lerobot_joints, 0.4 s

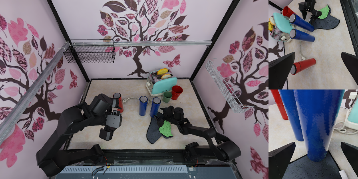R joints 18 78 16 35 -24 -11, 293 -135 88, 64 64 -42, 70 -71 -1, 86. L joints -52 62 97 -87 0 56, 131 139 355, 38 -49 -79, -84 18 -51, 86. Camera -113 51 881, 63 0 -77, -1 -100 -1
{"right_j1.pos": 18.4, "right_j2.pos": 78.0, "right_j3.pos": 15.6, "right_j4.pos": 35.0, "right_j5.pos": -23.8, "right_j6.pos": -10.9, "right_grip.pos": 100, "left_j1.pos": -52.0, "left_j2.pos": 62.0, "left_j3.pos": 97.0, "left_j4.pos": -86.8, "left_j5.pos": 0.2, "left_j6.pos": 56.3, "left_grip.pos": 100}

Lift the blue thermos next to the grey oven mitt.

{"right_j1.pos": 20.0, "right_j2.pos": 92.1, "right_j3.pos": 14.6, "right_j4.pos": 57.4, "right_j5.pos": -23.7, "right_j6.pos": -7.2, "right_grip.pos": 100, "left_j1.pos": -52.0, "left_j2.pos": 62.0, "left_j3.pos": 97.0, "left_j4.pos": -86.8, "left_j5.pos": 0.2, "left_j6.pos": 56.3, "left_grip.pos": 100}
